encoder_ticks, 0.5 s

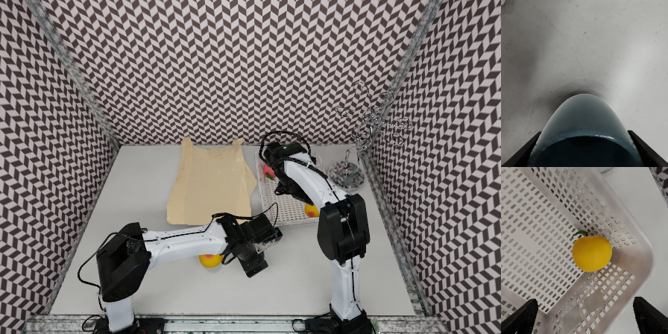R joints 23 117 106 -82 26 58, 378 -223 138, 12 -43 -90, -59 -76 28, 95. L joints -62 110 79 -44 -1 0, 197 -55 56, 12 -22 -97, -88 -48 0, 78. Camera -109 -55 892, 63 1 -78, 0 -100 -1
2312,3381,3258,1115,2345,2713,95,1342,3296,2942,1548,2034,2043,78

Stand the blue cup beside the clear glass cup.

2312,3376,3257,1115,2345,2713,95,1342,3302,2940,1550,2034,2043,74
